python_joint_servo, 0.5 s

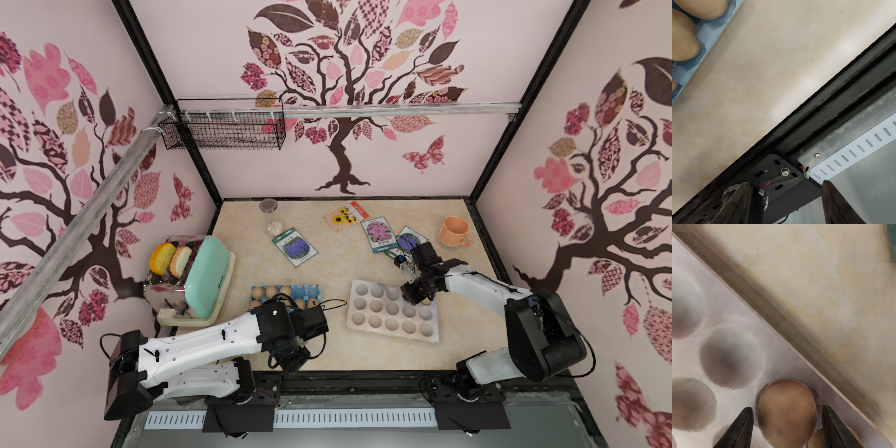R joints 19 84 45 -35 -4 -14, 265 -199 52, 23 16 -96, 56 -83 0, 47. L joints -68 63 49 -76 1 -23, 54 165 120, -1 1 -100, -70 -71 0, 50. Camera -131 43 888, 64 0 -77, -1 -100 -1
right.servo_j([0.337, 1.464, 0.782, -0.611, -0.066, -0.243])
right.gripper.move(0.047)
left.servo_j([-1.187, 1.102, 0.863, -1.326, 0.014, -0.400])
left.gripper.move(0.050)

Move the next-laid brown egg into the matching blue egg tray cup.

right.servo_j([0.335, 1.472, 0.793, -0.623, -0.067, -0.244])
right.gripper.move(0.033)
left.servo_j([-1.187, 1.102, 0.863, -1.326, 0.015, -0.400])
left.gripper.move(0.049)
